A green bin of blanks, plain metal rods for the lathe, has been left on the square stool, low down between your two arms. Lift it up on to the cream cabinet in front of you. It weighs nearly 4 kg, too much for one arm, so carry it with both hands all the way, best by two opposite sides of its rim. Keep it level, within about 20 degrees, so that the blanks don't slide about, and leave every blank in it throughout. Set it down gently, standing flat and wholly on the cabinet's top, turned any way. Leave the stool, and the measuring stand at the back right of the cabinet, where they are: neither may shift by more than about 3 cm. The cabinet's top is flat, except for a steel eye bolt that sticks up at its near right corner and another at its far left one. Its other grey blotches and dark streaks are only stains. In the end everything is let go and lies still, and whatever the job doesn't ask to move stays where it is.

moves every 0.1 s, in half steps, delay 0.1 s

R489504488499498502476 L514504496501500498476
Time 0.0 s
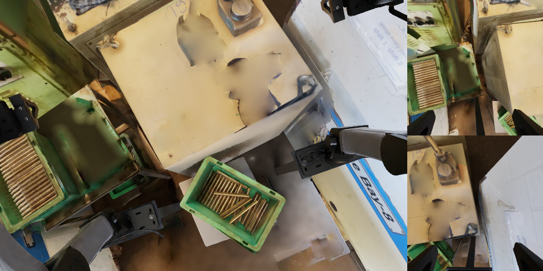C579 R561639340483588544595502533092 L395638283485587547594498533092

R478508478499498504476 L528510492501502496476
R461516458498492506487 L547518484502504494488
R450512441499488508500 L564516479506506494500
R447506432502482507500 L574510474506510496500
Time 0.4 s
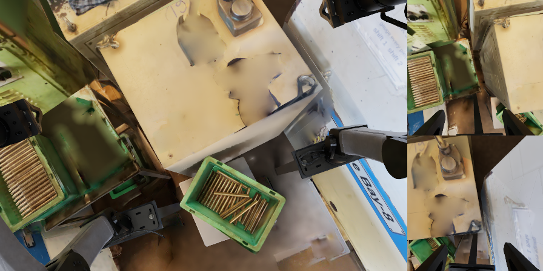C579 R557643336481590539593504536068 L399642282489589545595496530069

R447506432503478505500 L574510474506510496500
R451512431497470501500 L569514474501512496500
R456516429497466497500 L566520471497512495500
R461518426494462494500 L563520470495514496500
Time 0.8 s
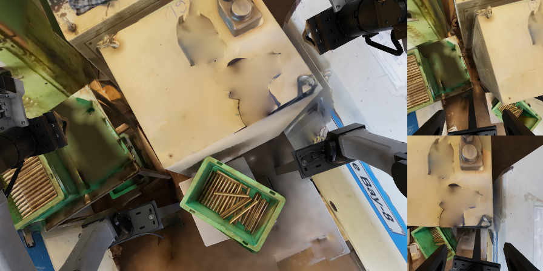C579 R548645325475590535587505549068 L412645278496589546598493521069

R466522417492458491500 L562520466493514496500
R474524413491456489500 L563522462491514495500
R479526411492456487500 L562526457489512496500
R483528410492454487500 L561530450487512496500
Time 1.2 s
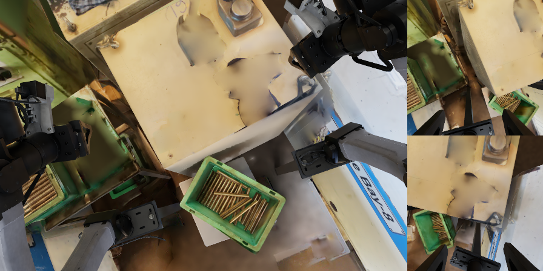C579 R540649315470592526574505567068 L423648276503589545599492509069

R488528410492454487500 L557530447484510497500
R493530411492456485500 L554530446484510497500
R495530412492456485500 L554530446484510499500
R501532414493456483500 L549534447483510501500
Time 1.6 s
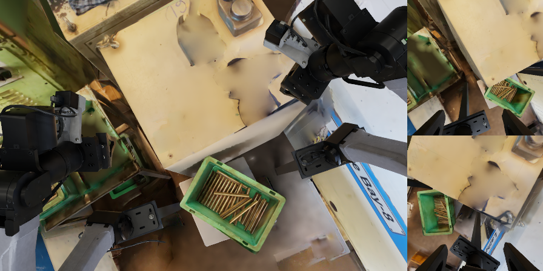C579 R535653302469594515555505583068 L435652271510591539599490497069

R505532415493456483500 L547534446482508503500
R506532418496458482500 L543534447484508503500
R510532419496458482500 L541534446484506505500
R511532422497460482500 L537536447485506508500
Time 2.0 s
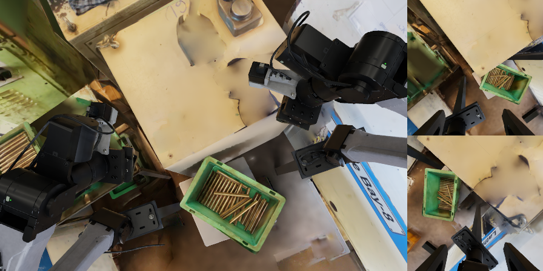C579 R532658289473596504531505595068 L446657264515594531598490485069

R514534425497464482500 L534536448485506508500
R516534427499464483500 L531540451486506510500
R516536432501464484500 L530540455487506513500
R513536435503466484500 L530544459489506513500
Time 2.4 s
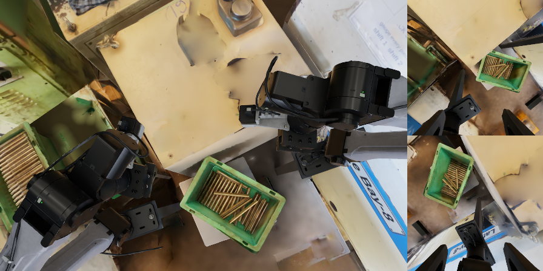C579 R531664275481598496506506600068 L455663257515596523596491475069

R510538438503466484500 L531546464491506516500
R503540440504466487500 L532548468493506515500
R500544441506466487500 L533548471495506515500
R500544441508464490500 L532550475498508514500
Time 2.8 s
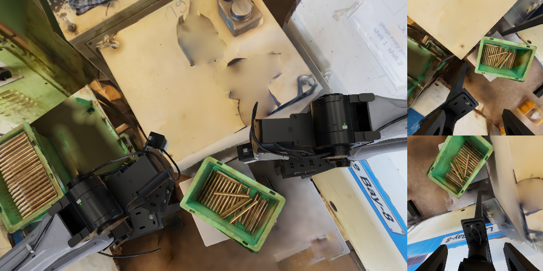C579 R533670264491599493483506598068 L462671249510598515594496465069

R500546441508464490500 L530552474499508515500
R502548444507464492500 L528556478502510513500
R502552444508462494500 L526558477504510512500
R503554446508462496500 L525562483505508510500
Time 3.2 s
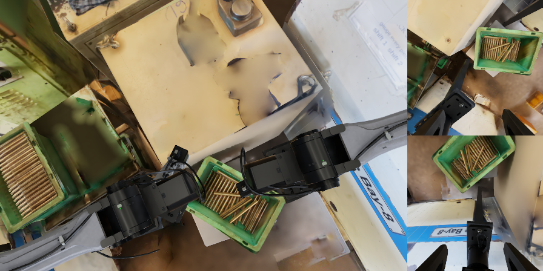C579 R533678253498600494460505592068 L468680244505599512590501456069

R501554446506460500500 L523564482506508508500
R500558449506458502500 L521566488507504504500
R500560449503456503500 L521568488506502502500
R501564452503454503500 L518568491506498502500
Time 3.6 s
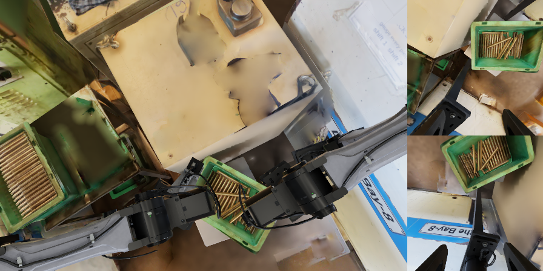C579 R534687243501600495441505581068 L472691240502599512586504450069

R501566452503452503500 L517570493506496500500
R500570454503454503500 L515574494506496500500
R500572456503454505500 L513576498504494499500
R500576462503462505500 L513576500505494497500
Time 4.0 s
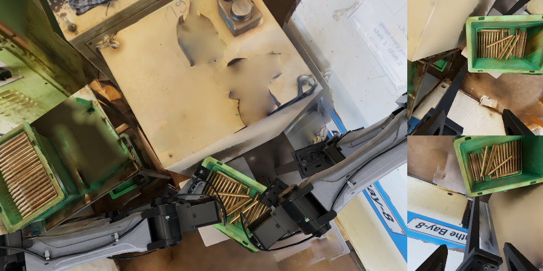C579 R536698235503600497424504565068 L474703237501599513586506449069

R501578465501466504500 L512576502505496497500
R500580468501476504500 L509576503505496497500
R499582472500482506500 L509578505505496497500
R499584477500490506500 L506578506505496497500
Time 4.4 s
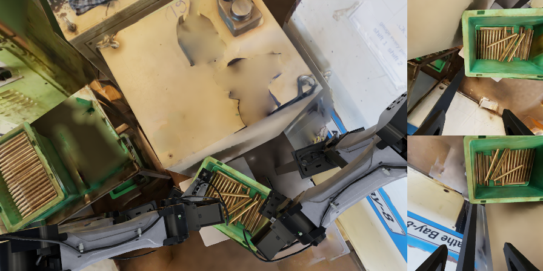C579 R538711231504600498415504553068 L475716236500599512586506449069

R498584480498494506500 L506578506506498496500
R497586484498496506500 L508578507506498496500
R496586488498498506500 L508578507506498496500
R495586490498498506500 L508576509506498496500
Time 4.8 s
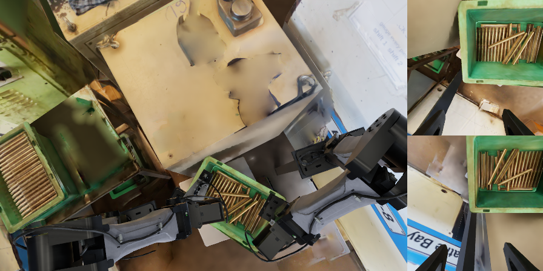C579 R539726229504600499414504550068 L474729236500599512586507450069

R494586492497500508500 L504576512506498496500
R494580492497500508500 L499570515506498494500
R496570492497500508500 L497560516506498494500
R494556492497500508500 L496548518506498496500
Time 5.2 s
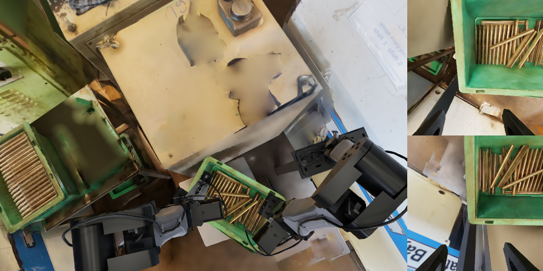C579 R540739229504600499413504549068 L473742236500599512586506450069

R494536494498500506500 L501530517506498496500
R497530497 L494524517
R499528502 L484520516
R506530506 L476522515504500506500
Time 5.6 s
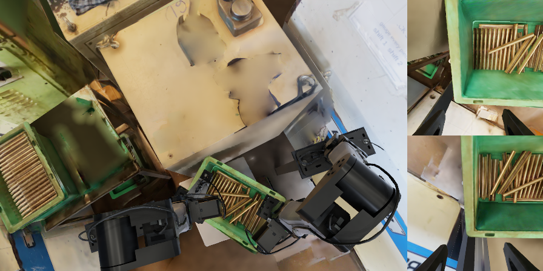C579 R538746227501600496413503549068 L474747237504599513587503451069

R510528509 L475520513504502508500
R510524509 L477518511504502506500
R510524509 L475518511504502506500
R510524509 L472518510504500508500
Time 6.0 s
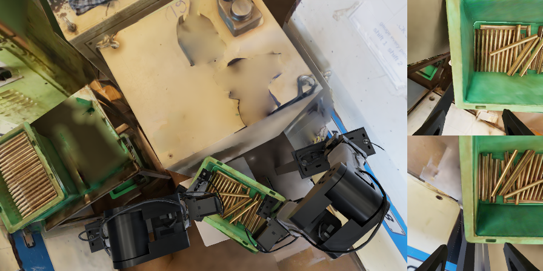C579 R539749227501600496413503549068 L473750238505599514587502451069

R509524511 L473518510504500508500
R509516511 L476512509504500508500
R510510509 L478508510504500508500
R510506509 L479504508504502508500
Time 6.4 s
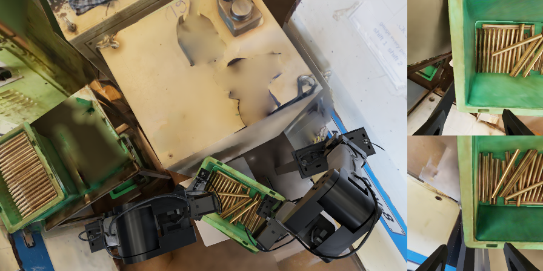C579 R539752227501600496413503549068 L472752239505599514587502451069

R511506512505502497500 L477504507503500509500
R513506513507502498500 L475504505503500511500
R512506515507502498500 L473504504503500511500
R510506514507500498500 L476504503501500509500
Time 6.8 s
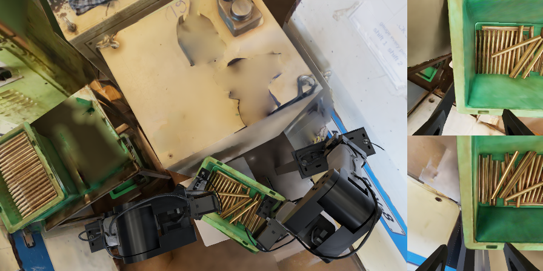C579 R539752227500600496413503549068 L472752239506599515587502451069

R507504511 L479504501499500508500
R504502508 L485502499500500506500
R503500503 L490500499
L491500497
